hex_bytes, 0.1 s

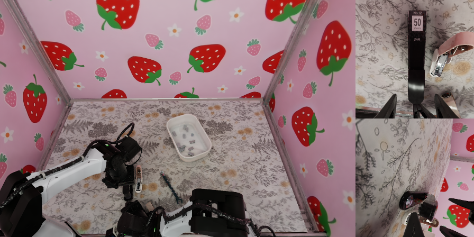R -196 837 261, -56 52 65, -35 -85 38, 0. L -215 796 330, -2 100 4, 99 1 16, 53. Camera 885, 0 77 64, 100 0 0

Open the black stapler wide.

800800800800800800FFF8008008008008008006FB
